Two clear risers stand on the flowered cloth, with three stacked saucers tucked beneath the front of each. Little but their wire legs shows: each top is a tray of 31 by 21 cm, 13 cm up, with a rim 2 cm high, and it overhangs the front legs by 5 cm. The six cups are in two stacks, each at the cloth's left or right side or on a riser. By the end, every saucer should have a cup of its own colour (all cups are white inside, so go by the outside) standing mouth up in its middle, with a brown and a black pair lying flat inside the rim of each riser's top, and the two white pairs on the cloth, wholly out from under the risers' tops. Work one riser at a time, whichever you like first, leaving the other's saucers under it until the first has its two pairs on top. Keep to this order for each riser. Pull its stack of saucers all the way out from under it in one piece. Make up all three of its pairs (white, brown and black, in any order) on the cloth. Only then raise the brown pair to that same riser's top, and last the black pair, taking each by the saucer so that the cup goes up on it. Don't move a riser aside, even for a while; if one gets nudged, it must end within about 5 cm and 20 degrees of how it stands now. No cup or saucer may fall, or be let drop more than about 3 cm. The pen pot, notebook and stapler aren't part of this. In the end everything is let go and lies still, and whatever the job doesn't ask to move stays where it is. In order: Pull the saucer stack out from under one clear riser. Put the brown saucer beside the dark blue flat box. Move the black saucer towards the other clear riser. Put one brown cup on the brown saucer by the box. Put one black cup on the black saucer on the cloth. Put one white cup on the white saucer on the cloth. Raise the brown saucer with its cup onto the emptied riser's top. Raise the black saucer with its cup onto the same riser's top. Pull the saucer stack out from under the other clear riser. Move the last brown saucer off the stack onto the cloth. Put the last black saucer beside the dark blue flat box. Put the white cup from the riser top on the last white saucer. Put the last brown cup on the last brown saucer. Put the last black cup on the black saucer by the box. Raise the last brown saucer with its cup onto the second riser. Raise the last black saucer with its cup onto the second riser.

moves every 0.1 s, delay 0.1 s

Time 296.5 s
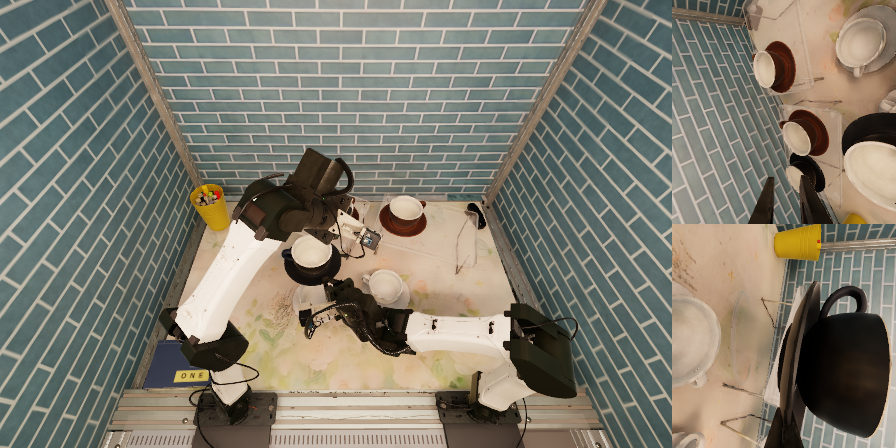C550 R493672351450532581483405527004 L509622360546570555457572445018

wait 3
R515498503500504498497
R530496507499508497497
R537495508499509497497
R547496510499512497497
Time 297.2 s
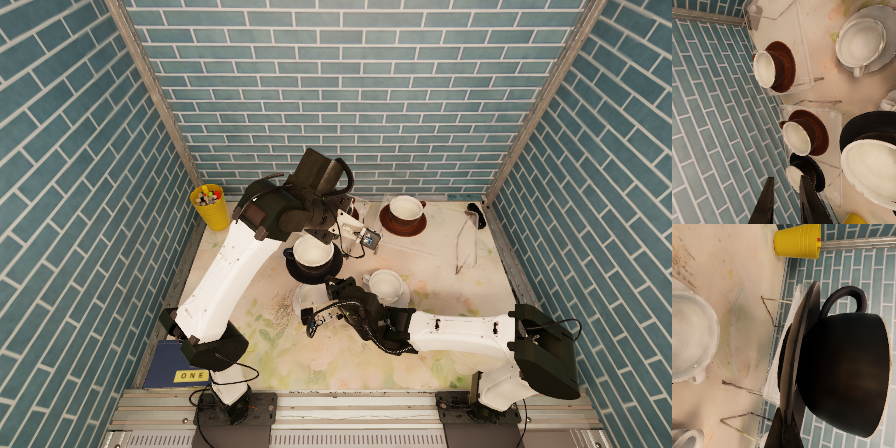C550 R496670352451532581484405527004 L509622360546570555457572445018

R550500511498513496497
R545506508497512495497
R546508508496512494497
R547508508496512494497
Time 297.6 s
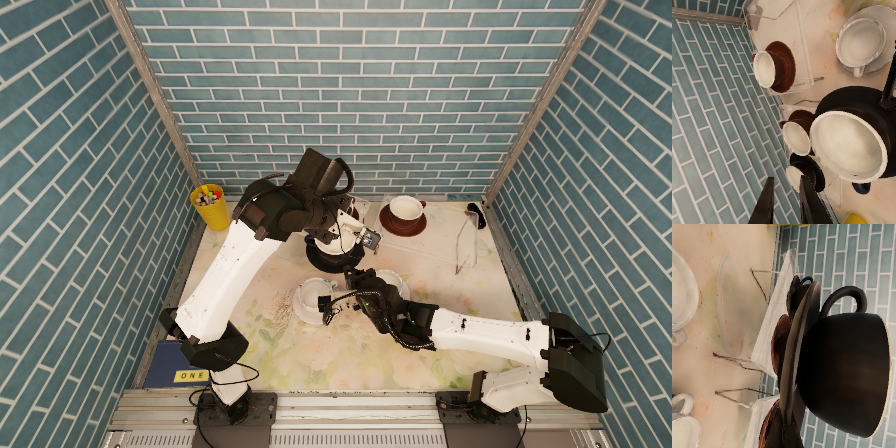C550 R510664356460531586488405528004 L509622360546570555457572445018

R543510507496511494497
R545508508496512495497
R546507508496512495497
R542508506496511495497
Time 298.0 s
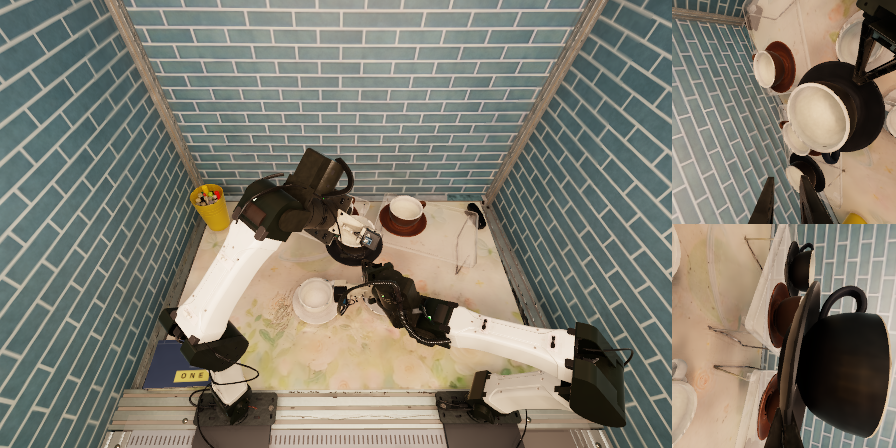C550 R520662359467532589490405530004 L509622360546570555457572445018

R543504507496511495497
R542501507496511495497
R538501507495510495497
R540499507495511495497
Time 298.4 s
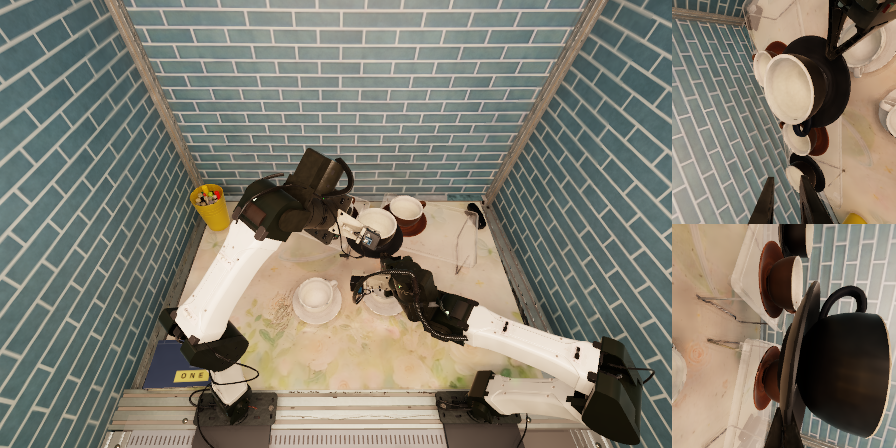C550 R535659363479533592492406532004 L509622360546570555457572445018

R540496508495511497497
R533495507496509498497
R534491508497509499497
R535491508498509499497
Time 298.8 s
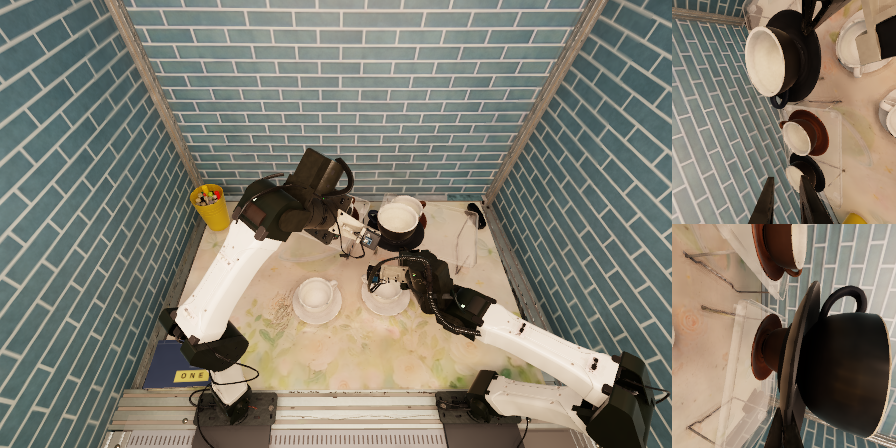C550 R546657366489535593494406535004 L509622360546570555457572445018

R531493507498508498497
R535494509498509498497
R536494510498510498497
R532495509498508498497
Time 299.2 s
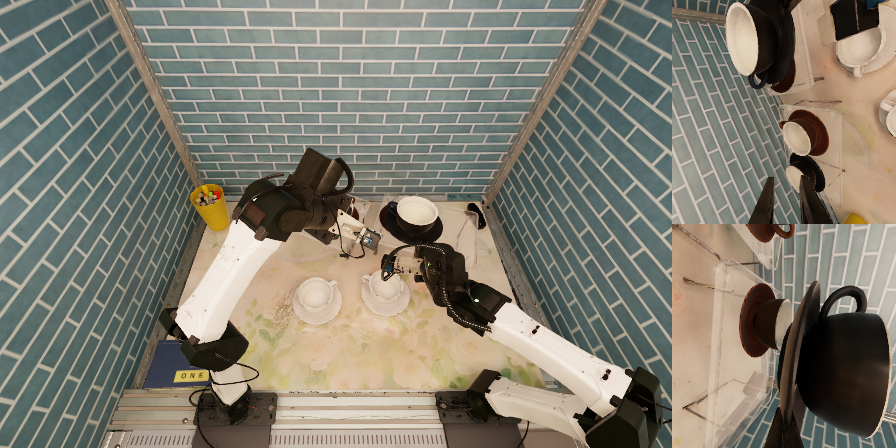C550 R557655369498535594498406535004 L509622360546570555457572445018

R534496511499510499497
R534496514500509500497
R529497514500508500497
R531501514500510501497
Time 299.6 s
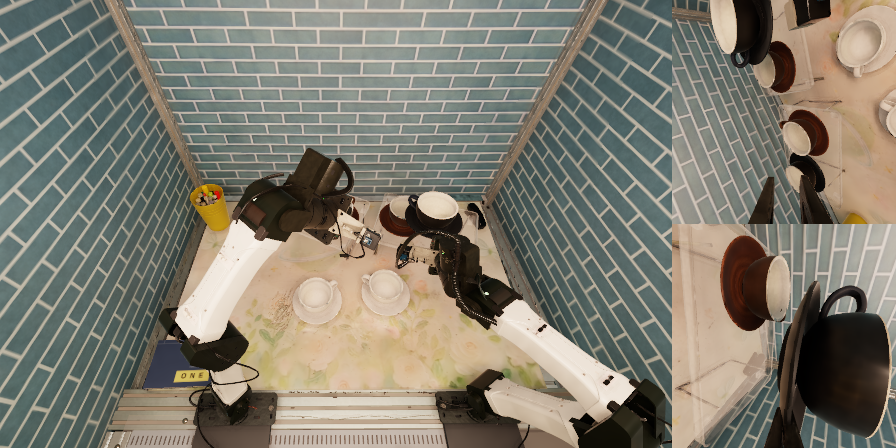C550 R569654373510536593502407536004 L509622360546570555457572445018

R530505514501511501497
R530508515501511502497
R530517521501512501497
R528526525500511501497
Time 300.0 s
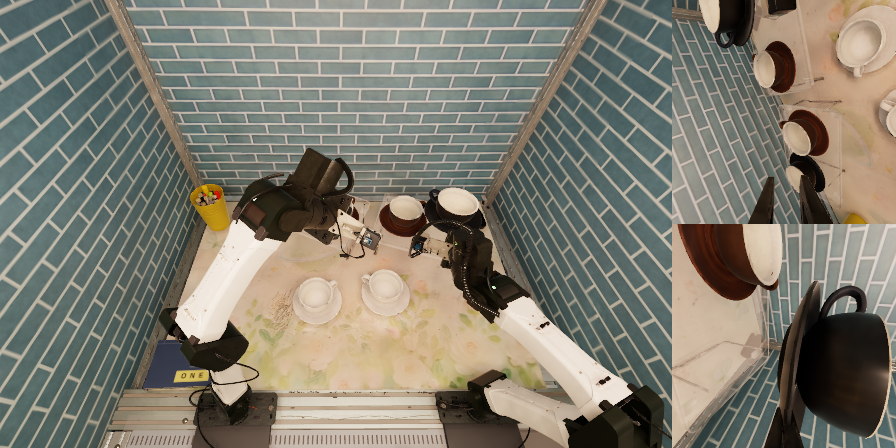C550 R582653378523534591509406533004 L509622360546570555457572445018

R520530523499509501497
R515536523498506500497
R509534523499504501497
R507532523500503501497
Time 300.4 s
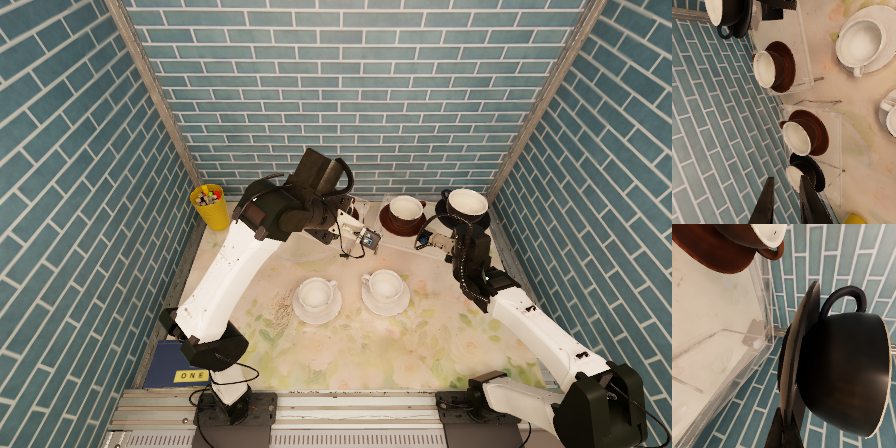C550 R589662384531536588511407534004 L509622360546570555457572445018

R504524517
R501521514
R499517513
R499518513
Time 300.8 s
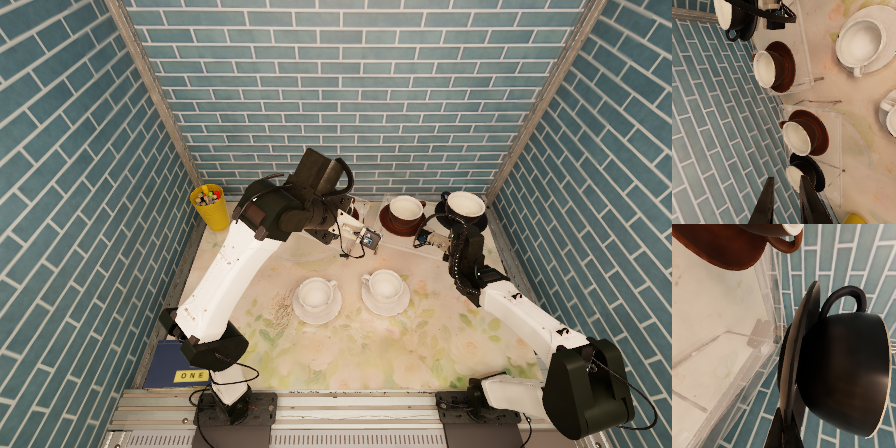C550 R590667388532536588512407534004 L509622360546570555457572445018

R500521511499499500497
R500521508
R500520507
R499519507
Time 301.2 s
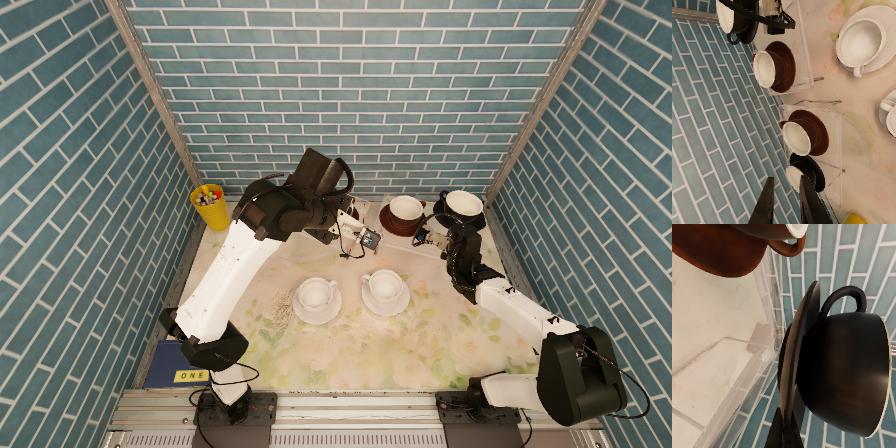C550 R591670391532535588513406533004 L509622360546570555457572445018

R499520507
R499520506497499499497
R500518504497499499497
R500515502
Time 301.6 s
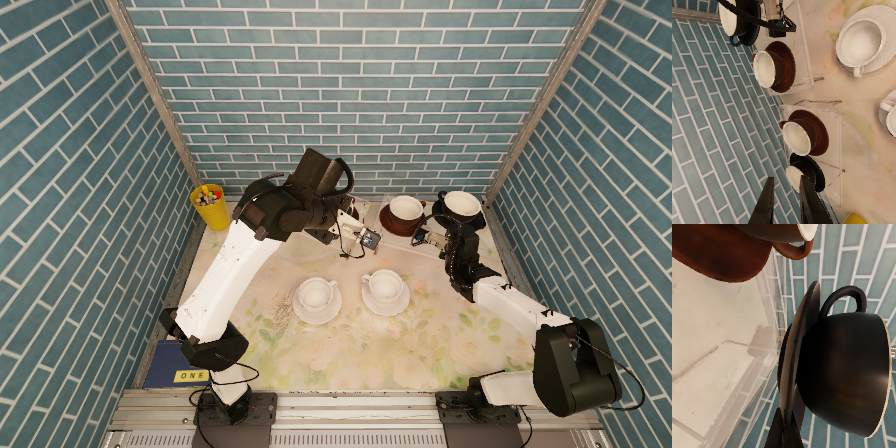C550 R590672393531535588512406533004 L509622360546570555457572445018

R500513502
R499512501
R499513501
R499513501
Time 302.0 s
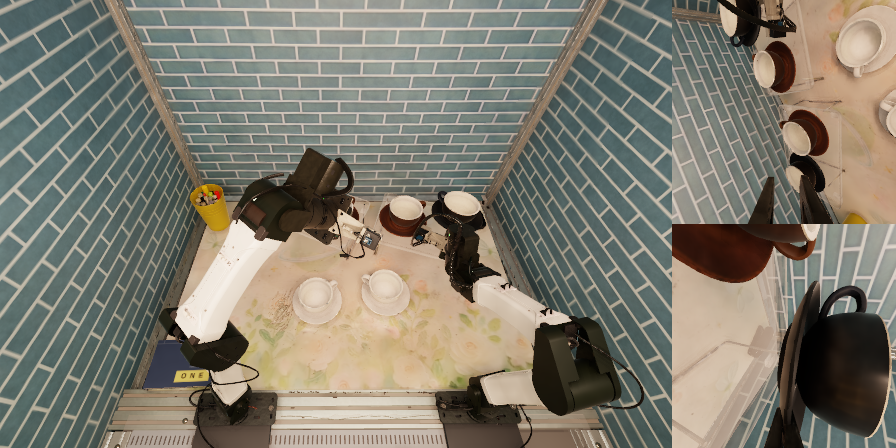C550 R591672393531535588512406533004 L509622360546570555457572445018

R499513500
R500509500
R500504500
hold
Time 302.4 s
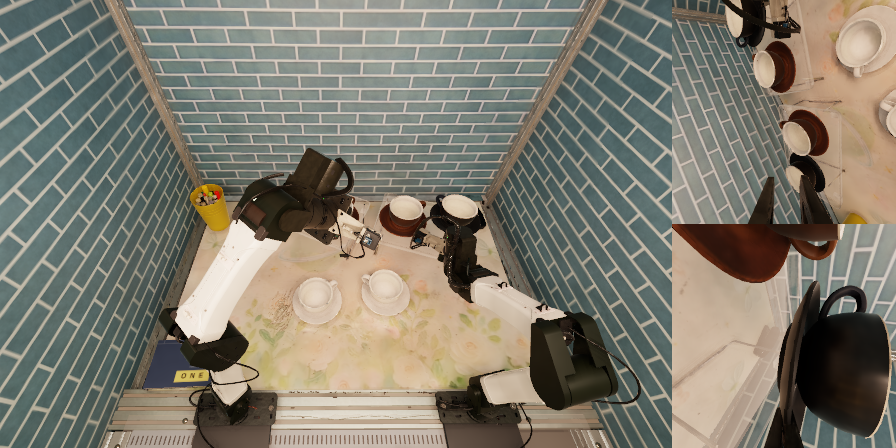C550 R590676393531537587511407536004 L509622360546570555457572445018

R500498500
hold
hold
hold
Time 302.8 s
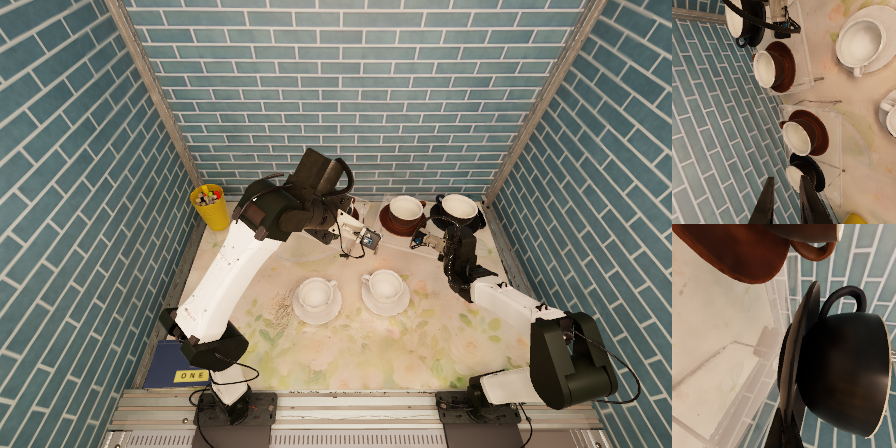C550 R590676394531537588512407535004 L509622360546570555457572445018

hold
R501507498498500502497
R502514497495501503497
R502517498494501504497
R502519498494501504497
R500520499495500503497
R500518500498500502497
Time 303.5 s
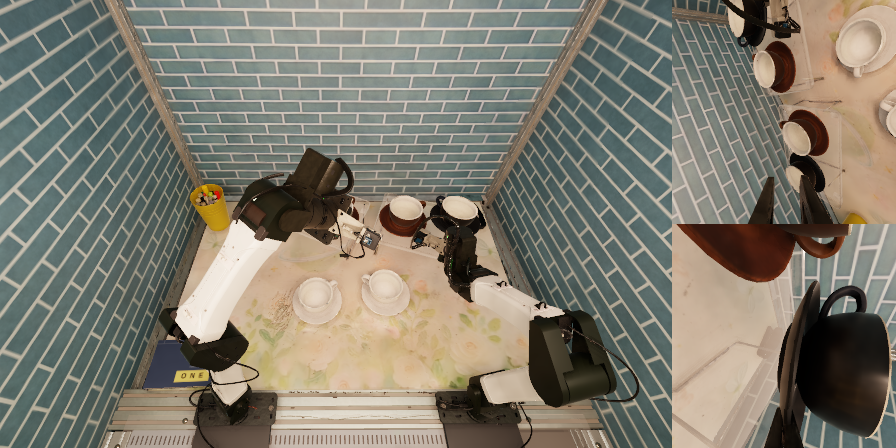C550 R591678394530539587514408537004 L509622360546570555457572445018

R500521497496500502497
R500522496495500501497
R500528492491500501497
R500535488487499500497
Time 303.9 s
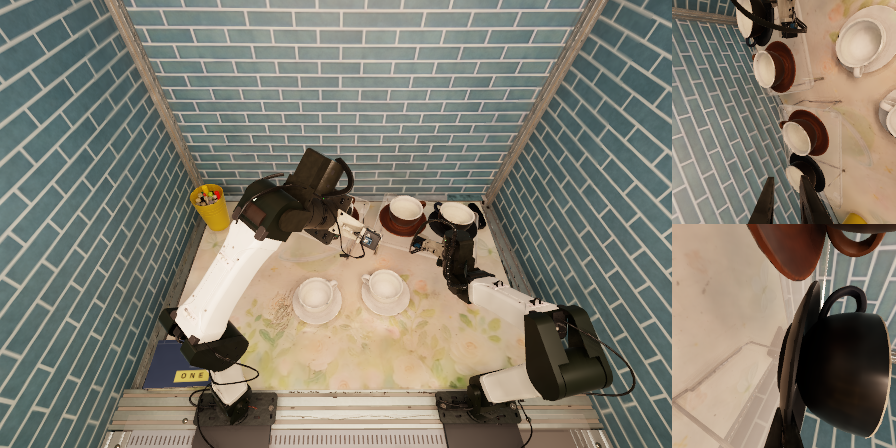C550 R591683393530542586513409540004 L509622360546570555457572445018

R500536486486499500497
R500538485485499500497
R500538485485499500515
R500538485484499500515
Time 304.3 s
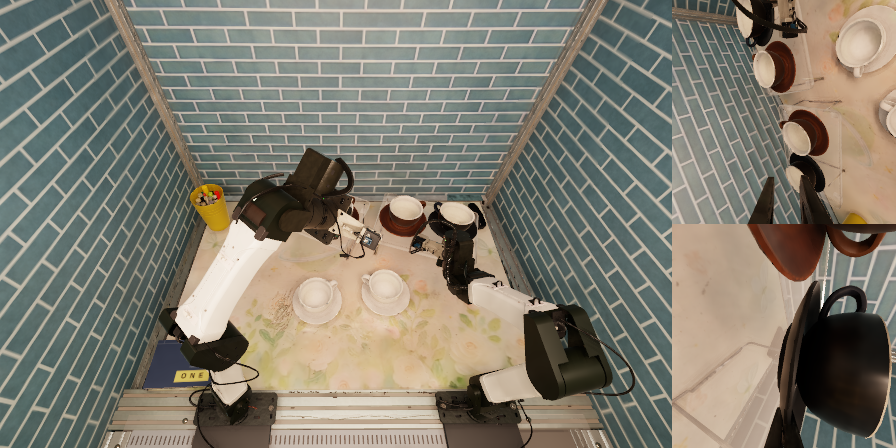C550 R591683393530542586514409539006 L509622360546570555457572445018

R500538485484499500512
R500540484483499499500
R500540484483499499500
R500539484483499499500
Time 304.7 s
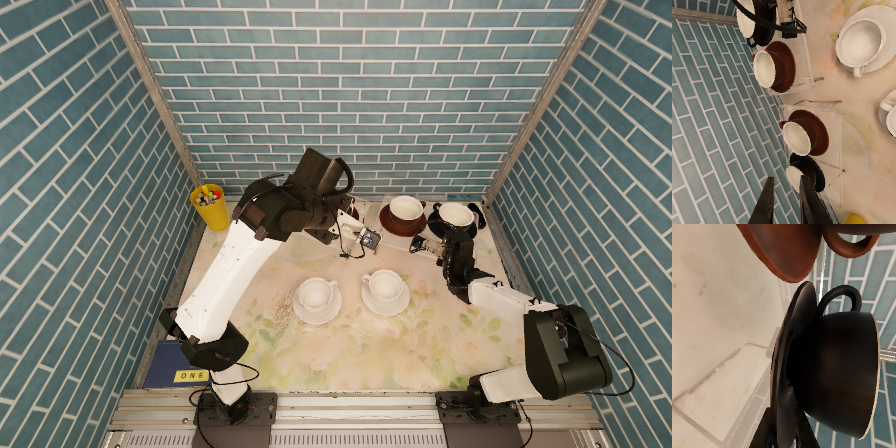C550 R591683393529541586514409539018 L509622360546570555457572445018

R500541482476499501500
R500540479470500503500
R501539478467500504500
R501537477466500505500
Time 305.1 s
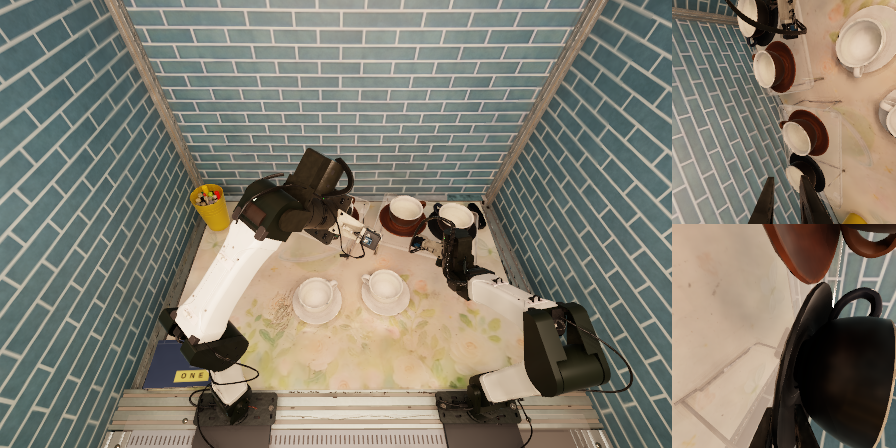C550 R590686394528551581517414548018 L509622360546570555457572445018

R501536474467500505500
R501534473467500505500
R501532474468500504500
R501529475469500504500
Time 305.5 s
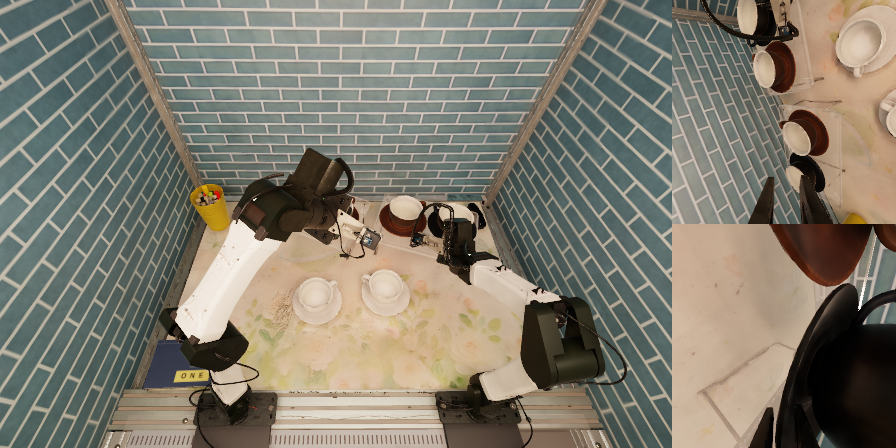C550 R591687394525565572522424561018 L509622360546570555457572445018

R500532468472500502500
R499534461476499499500
R500534460478499498500
R501535460478499498500
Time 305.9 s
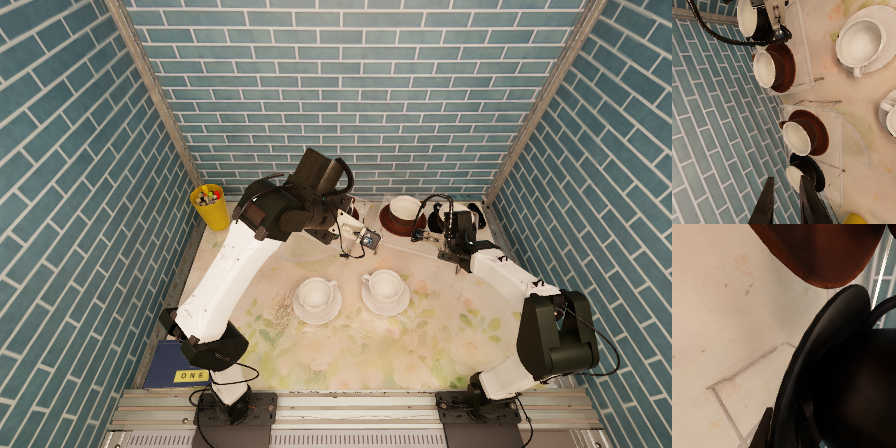C550 R591687395524569568525428565018 L509622360546570555457572445018

R501526456479500497500
R499518451480500496500
R497510448482500496500
R495501451486500496500
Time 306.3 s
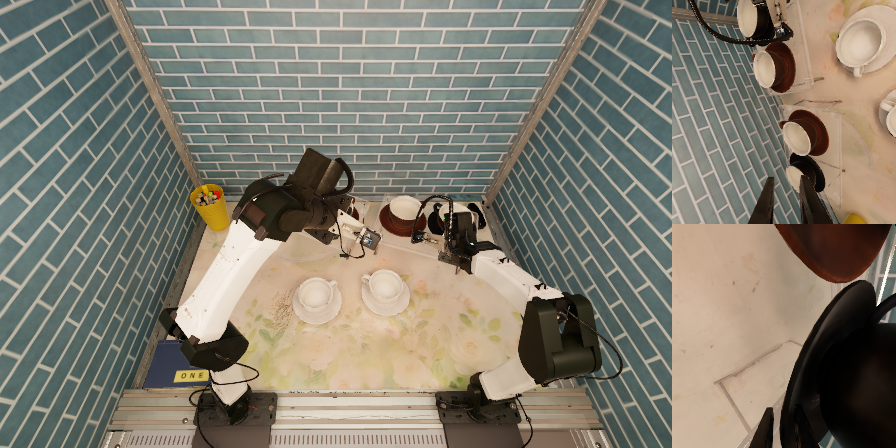C550 R590687391524571566525430566018 L509622360546570555457572445018

R496493457489500496500
R497488461491501496500
R497479467495501497500
R497469473499501497500
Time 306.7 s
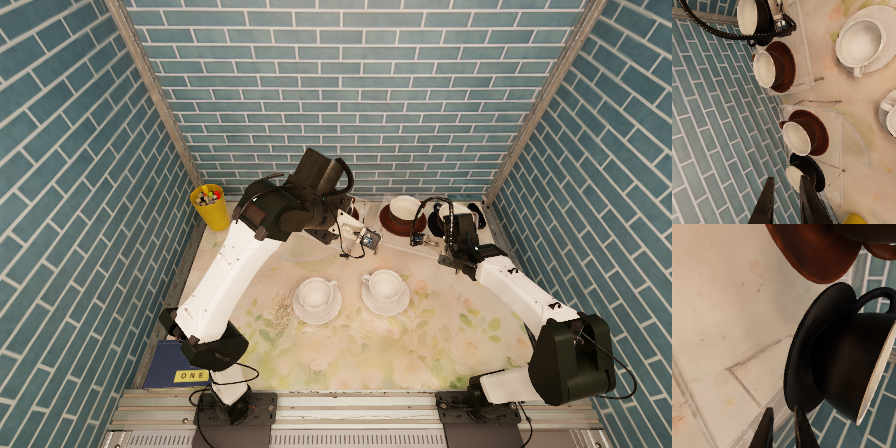C550 R587680385523570568525428565018 L509622360546570555457572445018

R495466466498500497500
R494469457495500497500
R492476449490500496532
R494481446487500495532
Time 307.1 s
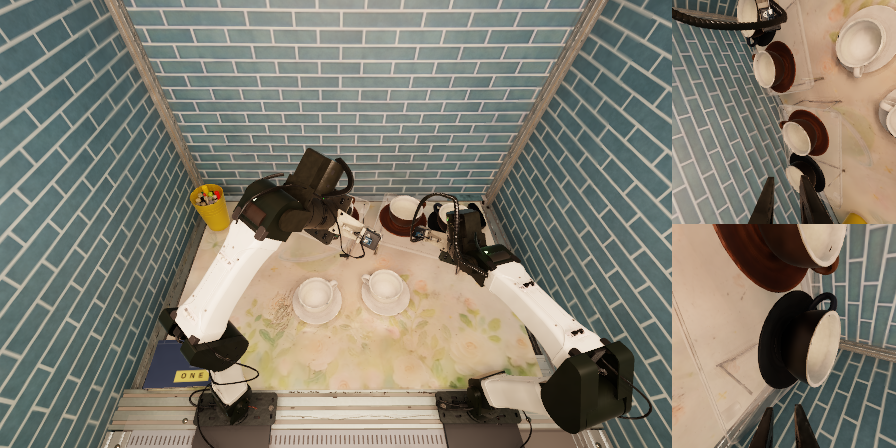C550 R582664380520563575526422558033 L509622360546570555457572445018

R500495455486501495518
R507507464486501494500
R511516472486502493500
R509517476487501493500
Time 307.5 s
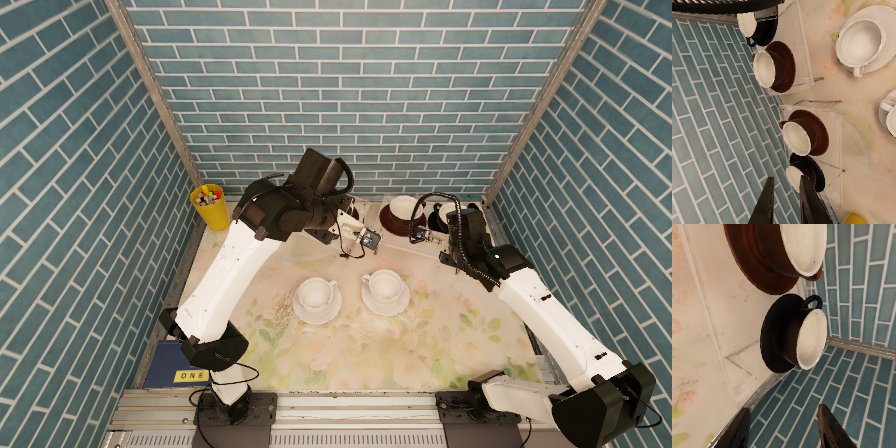C550 R580658374520563575526423558050 L509622360546570555457572445018

R508515478488501494500
R507514479488500494500
R507513481489500495500
R506511484491500496500
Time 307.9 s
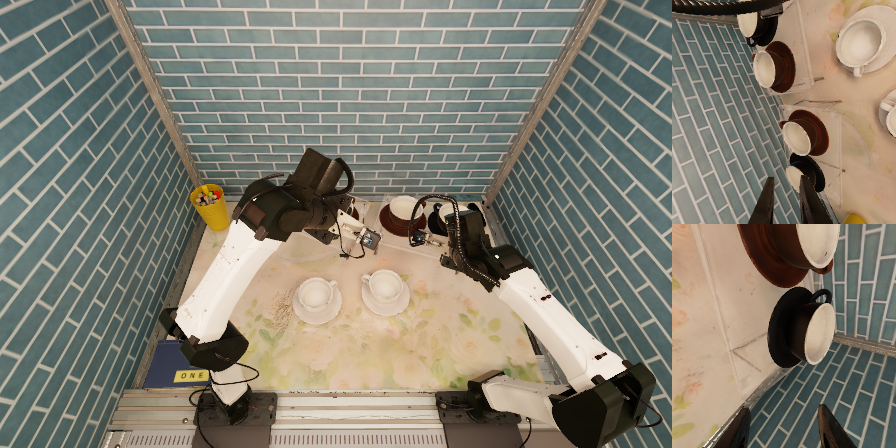C550 R581661372522567571525425562050 L509622360546570555457572445018

R505508487493500497500
R503505490495500497500
R502503493496500498500
R501502496
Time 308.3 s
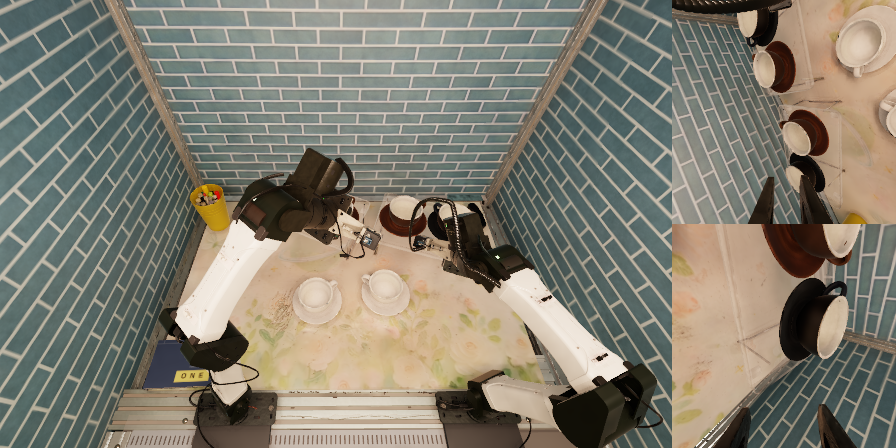C550 R582662369524569568523428566050 L509622360546570555457572445018

R501501498
hold
hold
hold
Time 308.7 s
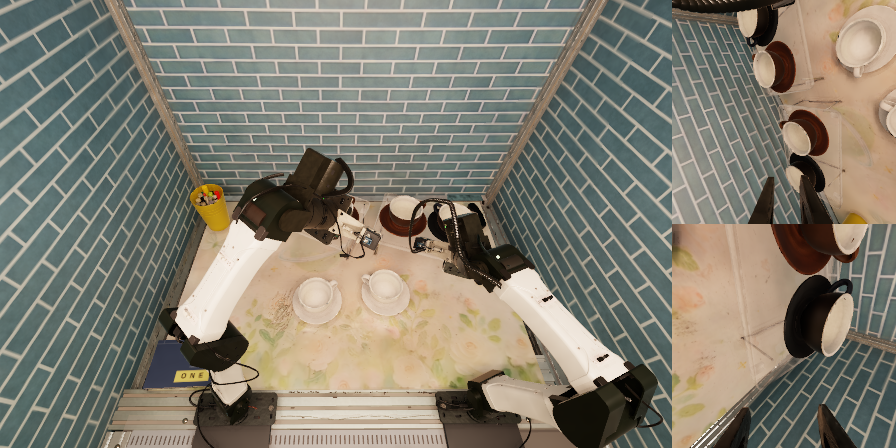C550 R582662368524570567522429567050 L509622360546570555457572445018

hold
hold
hold
hold
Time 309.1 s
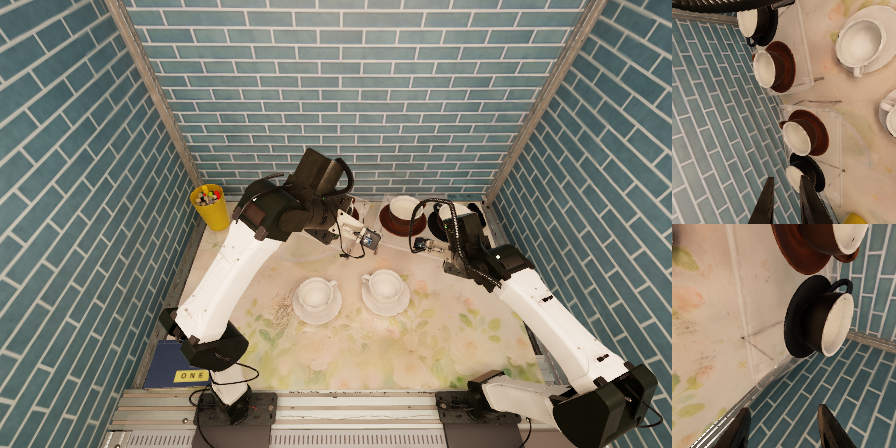C550 R582662368524570567523429567050 L509622360546570555457572445018

hold
hold
hold
hold
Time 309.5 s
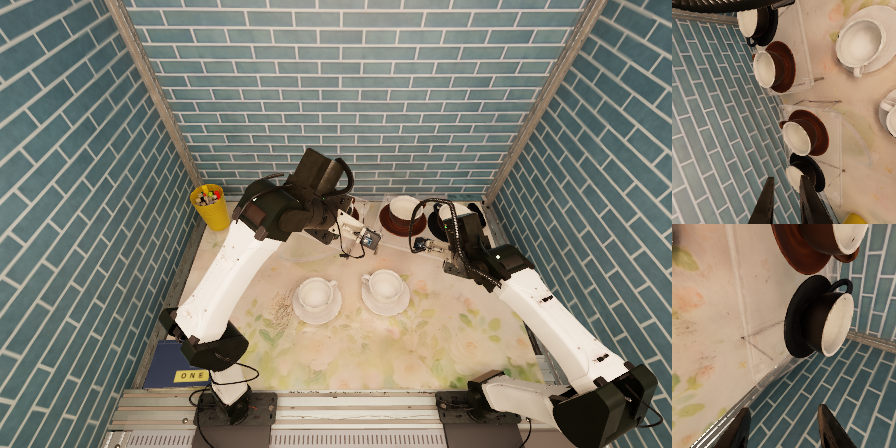C550 R582662368524570567523429567050 L509622360546570555457572445018

hold
hold
hold
hold
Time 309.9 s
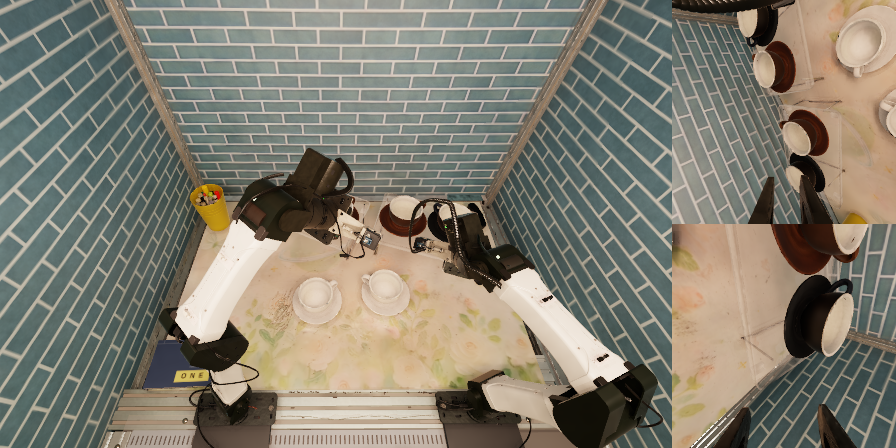C550 R582662368524570567523429567050 L509622360546570555457572445018

done
